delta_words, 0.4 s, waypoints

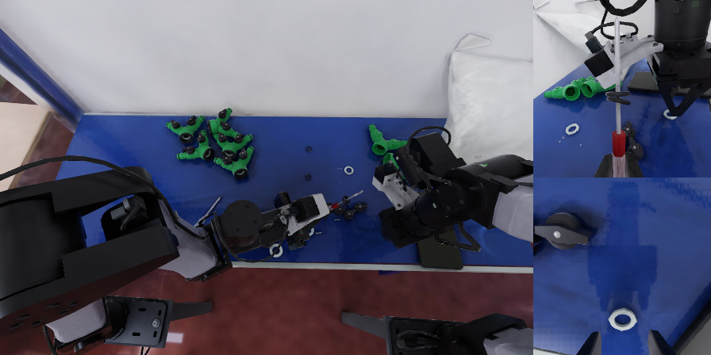R 242 520 124, 0 100 3, 95 -1 31, 36. L 99 471 154, 94 13 32, 30 13 -94, 10. Camera 549, -3 90 43, 100 4 0

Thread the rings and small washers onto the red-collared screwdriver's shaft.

R left 2 down 10 away 2 tipnear 1 ccw 1 close 1 L right 0 close 10
